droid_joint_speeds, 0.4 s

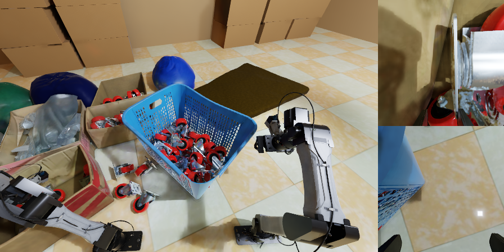R joints -13 78 98 -83 -7 -11, 279 -350 297, 46 2 -89, 1 -100 -2, 92. L joints 69 120 104 -56 1 106, 178 754 96, 12 27 -95, -60 -75 -29, 32. Camera -90 13 833, 68 -4 -73, -4 -100 1

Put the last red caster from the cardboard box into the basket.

[0.00, 0.00, 0.00, 0.00, 0.00, 0.00, 0.00, 0.00, -0.01, -0.02, 0.01, -0.01, 0.00, 0.65]
